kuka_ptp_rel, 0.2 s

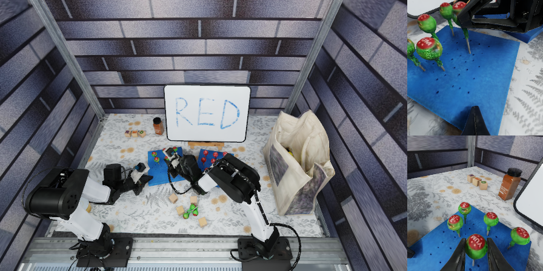R joints 48 121 54 54 1 -4, 363 98 88, 65 71 -25, 75 -66 7, 26. L joints -3 94 15 38 41 32, 292 181 30, 54 -68 -50, -80 -60 -5, 0. Camera -142 -76 873, 64 0 -77, 0 -100 0

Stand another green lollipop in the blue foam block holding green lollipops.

R: PTP_REL {A1 -0.11, A2 0.47, A3 -0.11, A4 0.61, A5 -0.26, A6 0.17}
R: GRIP(0.0)
L: PTP_REL {A1 0.16, A2 0.24, A3 -0.06, A4 0.47, A5 0.11, A6 0.16}
